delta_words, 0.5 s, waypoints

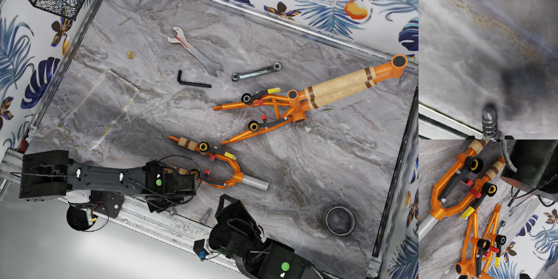R 50 927 75, -25 72 65, -49 -67 56, 39. L -117 1151 97, 6 98 -19, 93 1 37, 23. Camera 1181, 0 97 25, 100 0 0

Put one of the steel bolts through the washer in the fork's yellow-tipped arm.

R right 1 up 4 tipaway 1 cw 1 tipleft 1 open 1 L right 3 down 14 near 1 tipright 1 close 1
